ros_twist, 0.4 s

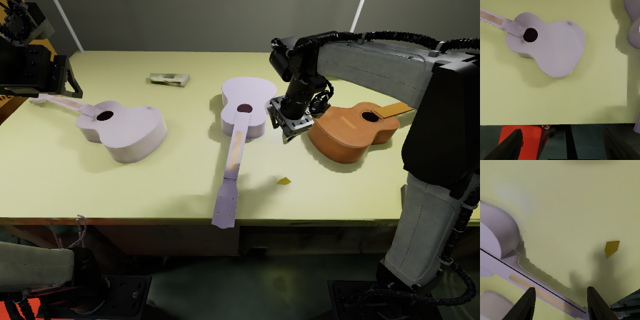R 370 -108 131, 18 12 -98, -87 -45 -21, 51. L 278 348 311, 50 1 -87, 1 -100 0, 80. Camera -85 -3 553, 65 1 -76, 2 -100 0

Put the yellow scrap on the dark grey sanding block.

right_twist: {linear: {x: -0.088, y: 0.010, z: -0.110}, angular: {x: -0.43, y: 0.11, z: 0.15}}
right_gripper: {position: 0.050}
left_twist: {linear: {x: 0.000, y: 0.000, z: 0.000}, angular: {x: 0.00, y: 0.00, z: 0.00}}
left_gripper: {position: 0.080}
